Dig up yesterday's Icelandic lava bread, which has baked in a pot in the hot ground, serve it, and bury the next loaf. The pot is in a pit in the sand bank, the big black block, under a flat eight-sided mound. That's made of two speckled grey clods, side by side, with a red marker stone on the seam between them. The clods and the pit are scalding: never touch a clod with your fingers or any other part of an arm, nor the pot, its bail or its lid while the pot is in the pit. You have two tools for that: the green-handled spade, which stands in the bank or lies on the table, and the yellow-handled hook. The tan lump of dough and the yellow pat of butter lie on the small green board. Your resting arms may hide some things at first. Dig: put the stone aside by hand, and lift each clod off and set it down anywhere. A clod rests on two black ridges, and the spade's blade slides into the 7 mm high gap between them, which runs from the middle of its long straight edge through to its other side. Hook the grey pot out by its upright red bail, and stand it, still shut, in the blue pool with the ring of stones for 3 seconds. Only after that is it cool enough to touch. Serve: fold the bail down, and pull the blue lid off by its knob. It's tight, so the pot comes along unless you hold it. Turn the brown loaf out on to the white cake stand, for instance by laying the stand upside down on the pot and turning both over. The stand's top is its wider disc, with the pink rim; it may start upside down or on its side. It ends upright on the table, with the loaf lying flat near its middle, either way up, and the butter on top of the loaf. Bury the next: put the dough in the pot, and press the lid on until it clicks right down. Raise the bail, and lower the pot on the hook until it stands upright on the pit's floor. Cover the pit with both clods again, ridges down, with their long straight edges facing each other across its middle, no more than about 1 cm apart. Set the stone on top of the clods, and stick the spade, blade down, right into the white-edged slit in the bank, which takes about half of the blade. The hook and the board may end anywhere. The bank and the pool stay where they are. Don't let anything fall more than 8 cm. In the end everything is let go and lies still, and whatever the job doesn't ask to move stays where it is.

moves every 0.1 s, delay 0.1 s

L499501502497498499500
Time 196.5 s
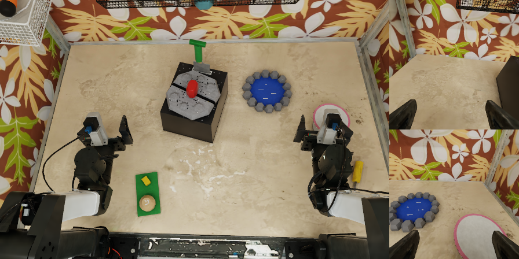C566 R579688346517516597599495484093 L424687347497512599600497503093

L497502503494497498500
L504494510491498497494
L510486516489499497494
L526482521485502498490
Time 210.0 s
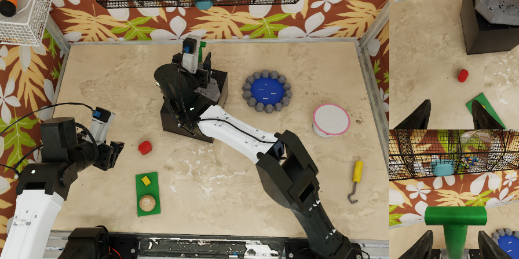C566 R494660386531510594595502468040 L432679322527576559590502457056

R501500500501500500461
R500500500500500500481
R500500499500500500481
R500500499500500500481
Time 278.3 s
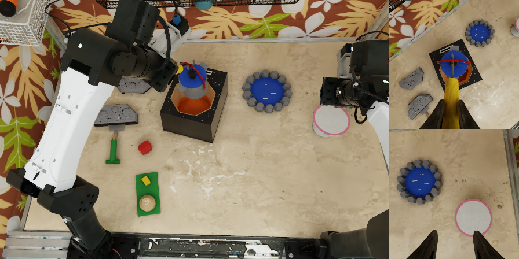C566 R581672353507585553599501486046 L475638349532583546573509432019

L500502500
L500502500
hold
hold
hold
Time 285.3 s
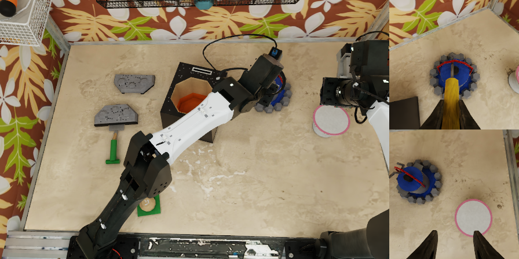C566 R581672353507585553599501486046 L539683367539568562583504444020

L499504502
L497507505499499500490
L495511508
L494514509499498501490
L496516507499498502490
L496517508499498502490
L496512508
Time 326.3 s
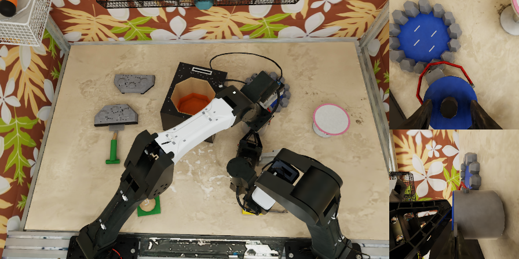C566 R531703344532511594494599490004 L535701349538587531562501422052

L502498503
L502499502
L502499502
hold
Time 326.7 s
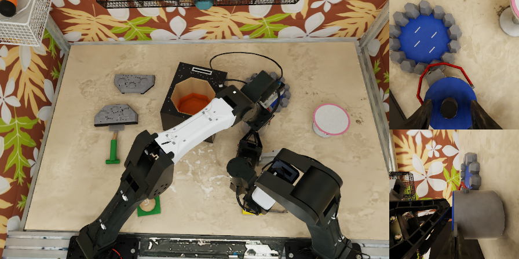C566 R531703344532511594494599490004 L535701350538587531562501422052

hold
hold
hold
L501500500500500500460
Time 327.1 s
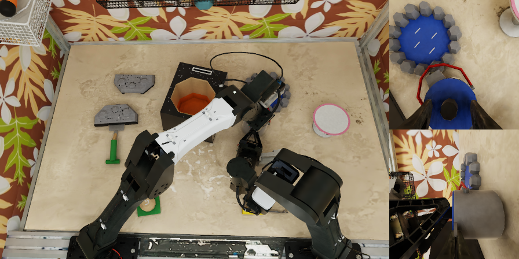C566 R531703344532511594494599490004 L536701350538587531562501422052

L501500500500500500460
L500500500500500500466
L500501499499501500480
L500501499499501500481
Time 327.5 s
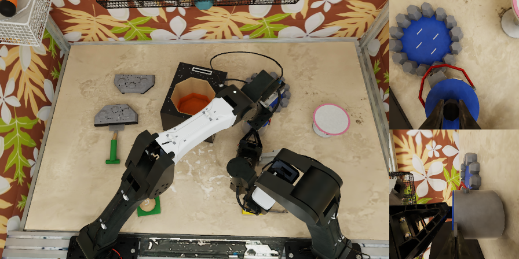C566 R531703344532511594494599490004 L536701350538587532562502422020

L500501498499501500481
L497499495498501502490
L494497492496501504490
L494492494497500503490
L495487496497500502490
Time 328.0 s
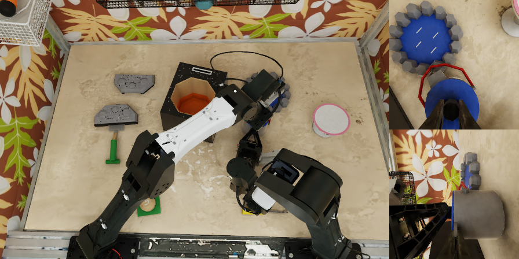C566 R531703344532511594494599490004 L535700350537588531562502422020

L494480495
R503500500 L494474494
R504500500 L497464496501501498490
R504500500 L501457499503501496490
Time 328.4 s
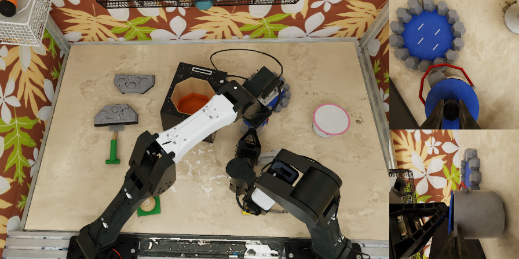C566 R530703344529511595493599490004 L533698350534589530563502422020

R504500500 L502463499503501496490
R504500500 L500476498502501497490
R504500500 L497491496
R504500500 L497495495
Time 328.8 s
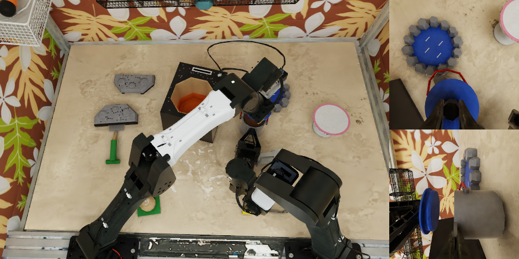C566 R530703344529511595493599490004 L535691351538587532563501422020

R504500500 L497492496
R503500500 L498490497
R503500500 L498488498
R503500500 L500485499
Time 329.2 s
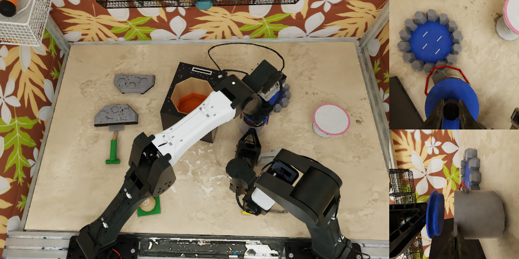C566 R530703344530511595493599490004 L534693350536588530563501422020

R502500500 L500486499
L500489500
L500495500
hold
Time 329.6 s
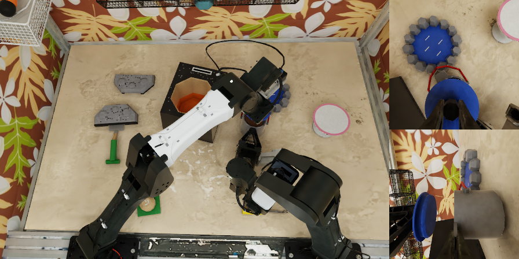C566 R530703344530511595493599490004 L534688350538587532562501422020

L500504500
L500504500
L500504500
L501502501
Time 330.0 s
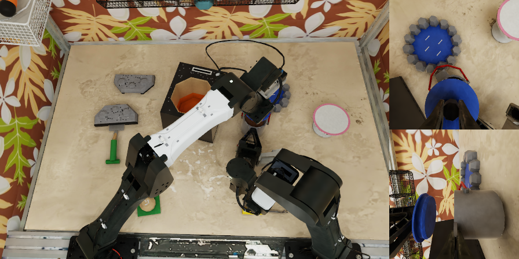C566 R531703344531511595494599490004 L534689350538587532562501422020

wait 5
L494494500500496501490
L487488499500493502490
L475476498501490501490
L466462497503488498490
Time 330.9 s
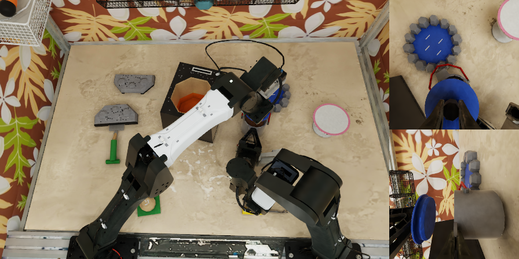C566 R531703344531511594494599490004 L533689349536588531564501423020

R500484500501499496497 L449451496504487497490
R500469499502498493497 L441445500506487495490
R500453499505498494497 L430453506506485495490
R498440501509498499497 L424466508505484497490
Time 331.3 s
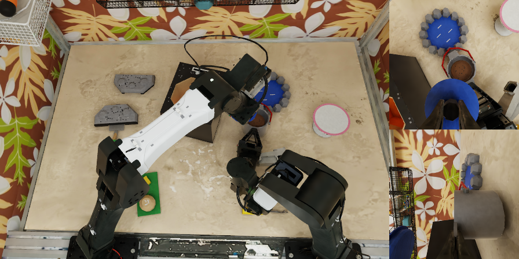C566 R532699343531511594503599487004 L516674345535587536570501429020

R496435502511498502497 L424481504503486499490
R497437502511499501497 L427487501502489500490
R506450503507502497497 L428491498502490500490
R514461504502505495497 L428491497502490499490
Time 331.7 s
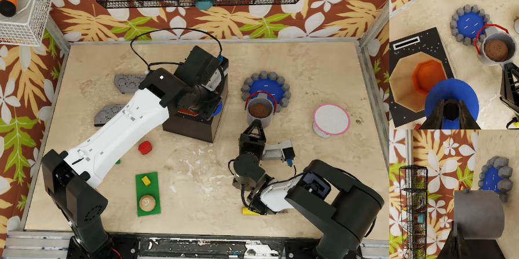C566 R532684344531504595507599493004 L491669346529586541579502439020

R534466505495509484497 L427493495502490499490
R549466505489513474497 L427495494502490499490
R559467502486515470497 L428498492502490499490
R562474498484516469497 L428501490502490500490
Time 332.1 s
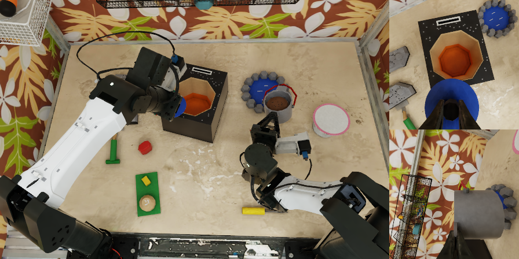C566 R545676345543506590523596483004 L470667345525586545586502449020

R560482493481515470497 L429502489502490500490
R559487489479514471497 L429503488502490500490
R557490485478514472497 L430502488503490500490
R556492483477514473497 L431502488505491500490
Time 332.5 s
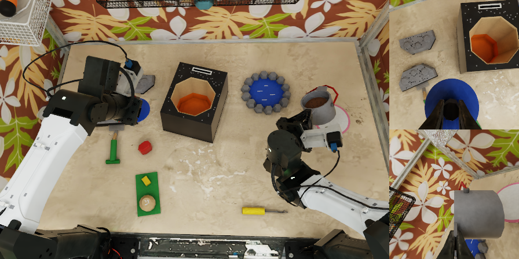C566 R570671340563509577547575453004 L442667341517585549593503464020

R552494484478513476497 L439505487503490501490
R549493486480511479497 L446508487502488501490
R543496489487510486497 L469508492500493501490
R538498492494509492497 L486507496500497500490
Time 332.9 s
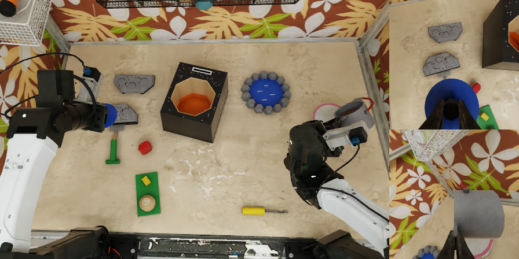C566 R587672334575511565552550431004 L425667338509584553597504476020

R520497498500504497497 L498505499
R506492504504500500497 L499505499
R496487508508497502497 L499505499
R494486509509496503497 L499504499
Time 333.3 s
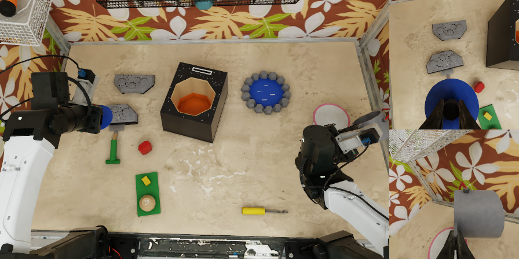C566 R596674330581512557549538421004 L423668338509584553597504477020

R494486509510497503497 L498503500
R494486509510497504497 L498500500
R495487507510497503497
R496488506509498503497
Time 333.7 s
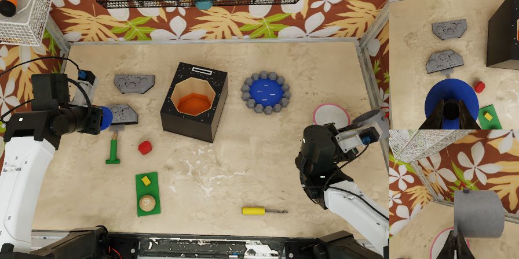C566 R596674331581512558550539423004 L423669338509584553597504477020

R497490505507499502497
R498493503505499502497
R499496502503500501497
R500497501
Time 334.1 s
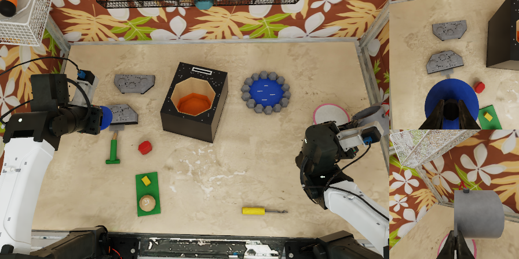C566 R595672332580510560550545426004 L423668338509584554597504477020

hold
hold
hold
R500501501497500496497
R499503501495501492497
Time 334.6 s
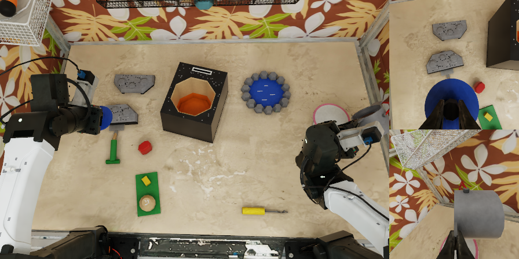C566 R595671332580509560550545426004 L423668338509584554597504477020

R497512504490500486497
R496520504485499481497
R495526502483499479497
R496525500483499480497
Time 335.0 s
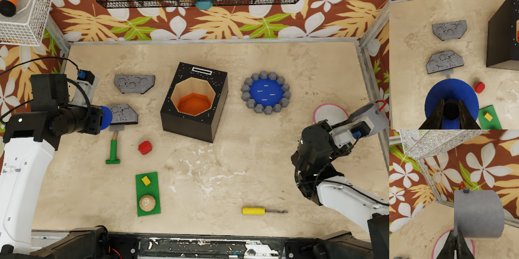C566 R594676335579507561557529423004 L423668338509584554597504477020

R497518499486499484497
R498513498488500487497
R498511498484500484497
R497513499478499480497
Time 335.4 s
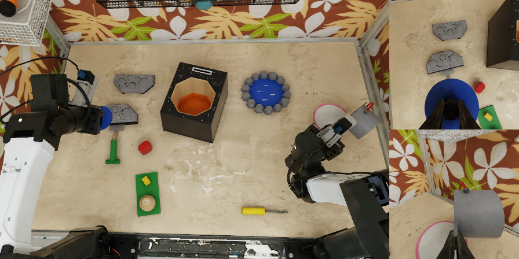C566 R592683337578504562562504421004 L423668338509584554597504477020

R496516500473499477497
R495515501471499477497
R495512503472499477497
R495508504473498477497
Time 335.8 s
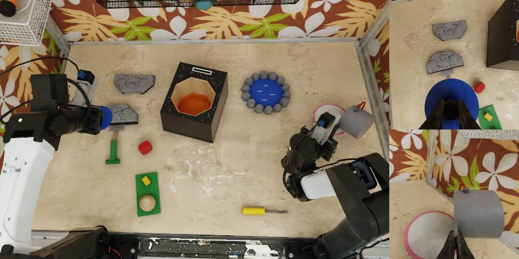C566 R591687338578505563562474426004 L423668338509584554597504477020

R496509503472498477497
R496509502472498477497
R495508503472498477497
R495508503472498477497
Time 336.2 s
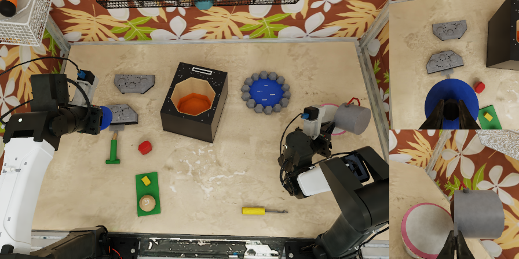C566 R589689340576506564554440441004 L423668338509584554597504477020

R496509502473498477497
R497510501473499477497
R497510501473498478497
R496507501475498478497
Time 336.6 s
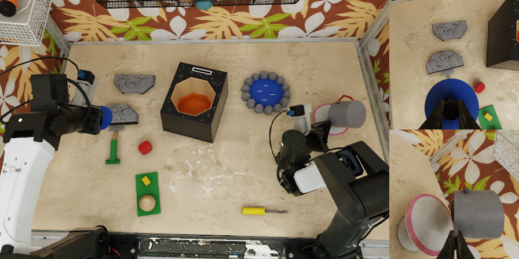C566 R587691342575507565541417462004 L423668338509584554597504477020

R497506501476498479497
R497509500475498478497
R499509499475498478497
R499509498476498478497
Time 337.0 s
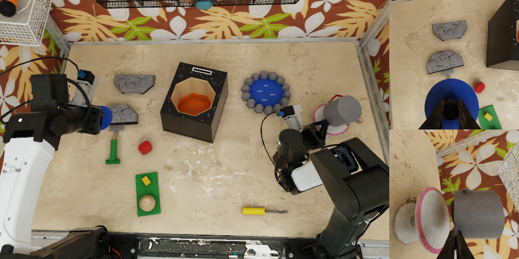C566 R586693344575508566523404485004 L423668338509584554597504477020

R499509498481498482497
R499509498485499486497
R500512497490500492497
R500515497494500495497
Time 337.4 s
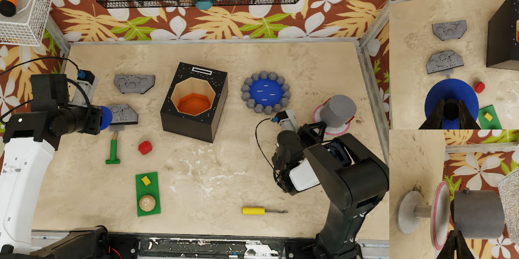C566 R585696344574509566509400505004 L423668338509584554597504477020

R501512496497501498497
R501508496
R501505496
R501506496
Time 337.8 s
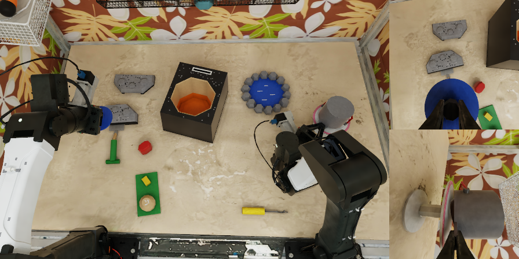C566 R585697344575509566507400505004 L423668338509584554597504477020

R501506496
R500506496
R500505496
R501505496
R501505497
R501505497
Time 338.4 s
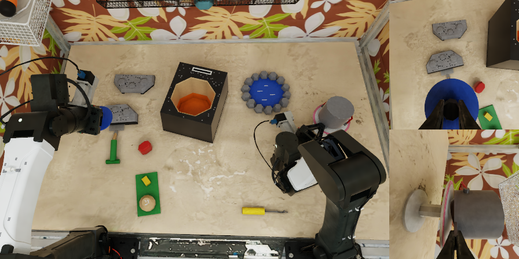C566 R585697344575509566508400505004 L423668338509584554597504477020

R501505497
R501505497497500499497
R501505497497500498497
R501504497497500498497
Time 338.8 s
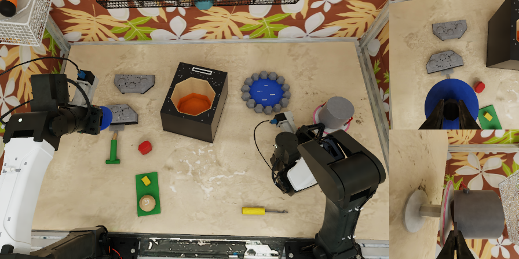C566 R585697344575509566508400504004 L423668338509584554597504477020

R501504498497500498497
R501504498496500498497
R501504498496500498497
R501504498496500498497
R501504498496500498497
R501504498496500498497
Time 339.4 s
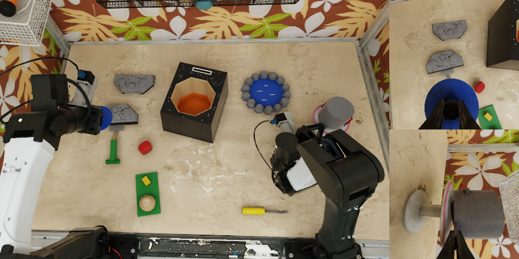C566 R585698344575508566508400503004 L423668338509584554597504477020

R501503498497500499497
R501503498
R501503499
R501502499
R501502500
R501502500
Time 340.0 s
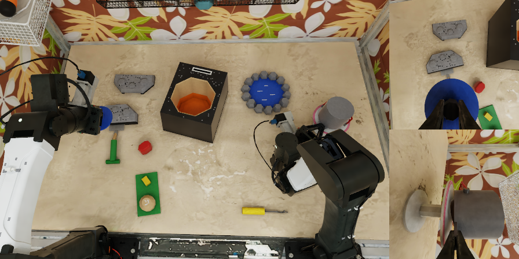C566 R585697344575509566508400504004 L423668338509584554597504477020

R501502500
R501502499
hold
hold
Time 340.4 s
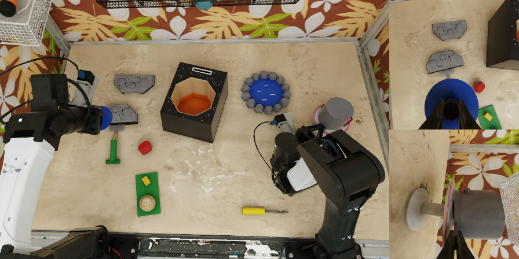C566 R585698344575509565507400506004 L423668338509584554597504477020

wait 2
R499493501499499498497
R499485501498498496497
R499478501501498497497
R499472502506499500497
R498474505509499502497
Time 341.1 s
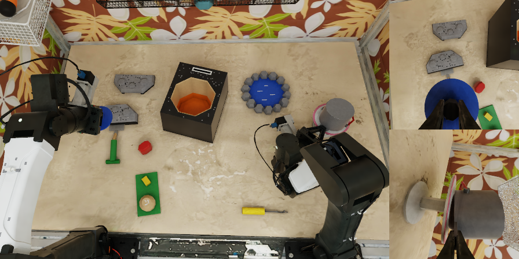C566 R586697342575511565501401515004 L423668338509584554597504477020

R497475507511499504497
R496476508513499505497
R496476509514499506497
R496476509515499506497
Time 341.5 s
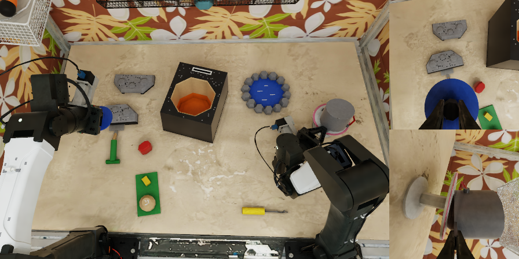C566 R586697341575511565499402518004 L423668338509584554597504477020

R496476509515500506497
R496477509515499506497
R496477509515500506497
R496480508514500506497
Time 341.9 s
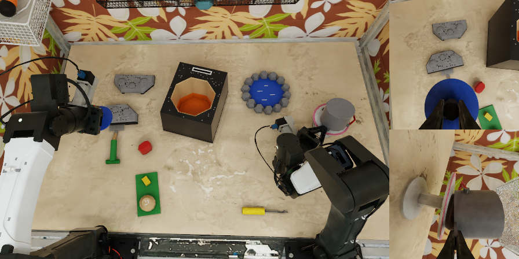C566 R586695342575510566500401516004 L423668338509584554597504477020

R497484507512500505497
R498488505509500504497
R499492503507500503497
R499494502505500502497
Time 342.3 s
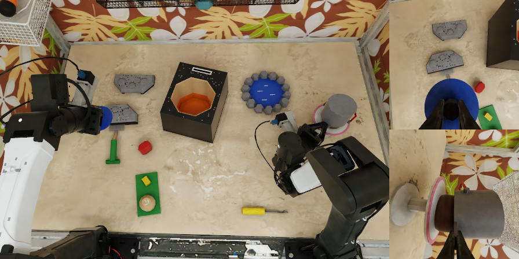C566 R585692343575508566503400509004 L423668338509584554597504477020

R499497501503500501497
hold
hold
R501502499
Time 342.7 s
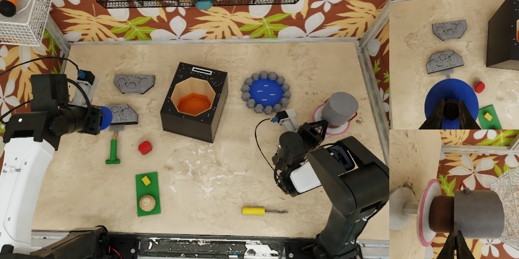C566 R585690343574506566504400504004 L423668338509584554597504477020

R501502499
R501503499
R500502499
R500502499
R500502499
R501502499
R501502499
R501491500498500497497
R500480499497499494497
R499470501499498495497
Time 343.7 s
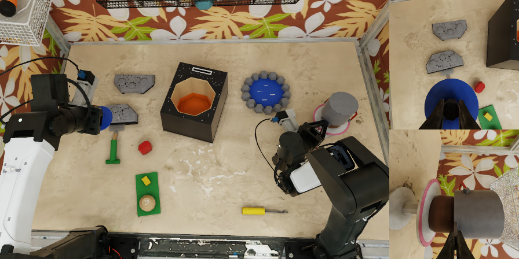C566 R585690344574506567503400505004 L423668338509584554597504477020

R497463502503497497497
R492471503505494502497
R487481505505491506497
R473484509509483516497
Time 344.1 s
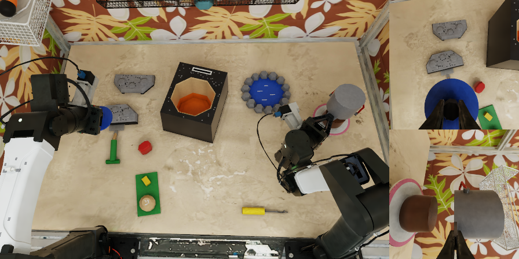C566 R585679344573502568502400500004 L423668338509584554597504477020

R459483512513476525497
R451481511515472531497
R449483510515472533497
R450486507512473535497
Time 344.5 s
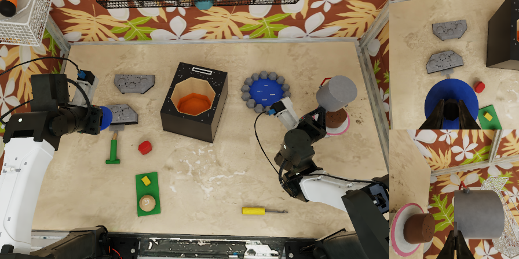C566 R573671346555504583527405487004 L423668338509584554597504477020

R450487504510473536497
R450486500508474538497
R449485497506474539497
R449486494504475540497
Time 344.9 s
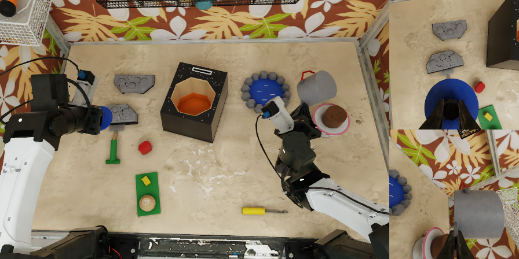C566 R561668347534508594556418487004 L423668338509584554597504477020

R450487492501475541497
R451488489498475541497
R452487486496475542497
R452487483493476542497
